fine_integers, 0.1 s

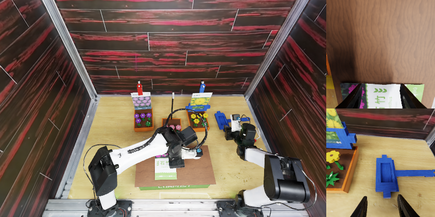R 402 -325 110, 89 6 -46, 10 -99 6, 46. L 181 -14 151, 4 -17 -98, -100 -4 -4, 57. Camera -116 53 914, 63 0 -78, 0 -100 0
40223,-32542,11012,-26728,-1842,-16359,4576,18125,-1411,15114,21836,-21108,2337,5749

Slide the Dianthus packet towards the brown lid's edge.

40271,-33315,9424,-26526,-2004,-16575,4592,18125,-1411,15114,21836,-21108,2337,5820
